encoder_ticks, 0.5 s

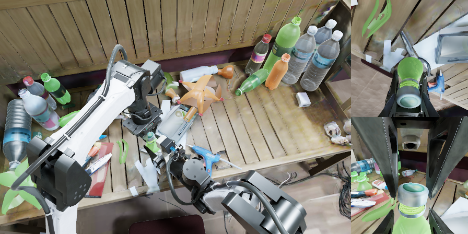R joints 51 128 53 74 0 0, 341 118 102, 62 79 -1, 79 -62 0, 45. L joints -24 122 119 -91 11 -78, 347 125 148, -13 -14 -98, 82 -58 -2, 32. Camera 52 13 797, 49 5 -87, 11 -99 0
2631,3502,2650,2889,2046,2044,45,1779,3438,3402,1013,2173,1164,32

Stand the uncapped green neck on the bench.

2629,3498,2648,2890,2044,2044,37,1784,3433,3393,1015,2185,1092,21
